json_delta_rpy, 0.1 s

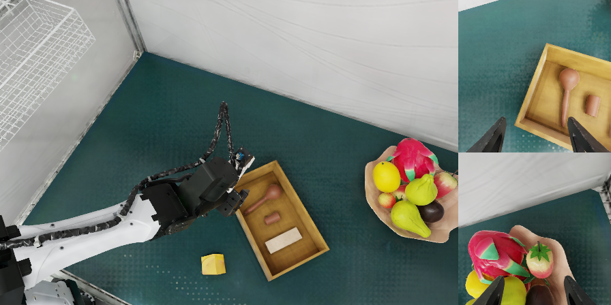R 585 -425 151, 67 22 -71, -11 -92 -39, 61. L 388 78 114, 65 -24 -73, -36 -93 -2, 66. Camera 158 -15 774, 41 19 -89, 39 -92 -2

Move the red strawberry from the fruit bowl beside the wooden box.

{"right": {"position": {"x": 3.0, "y": -0.7, "z": -0.4}, "rotation": {"roll": 0.2, "pitch": 0.0, "yaw": 0.1}, "grip": 0.65}, "left": {"position": {"x": 0.6, "y": -12.2, "z": -0.4}, "rotation": {"roll": 0.2, "pitch": 1.0, "yaw": -1.5}, "grip": 0.69}}
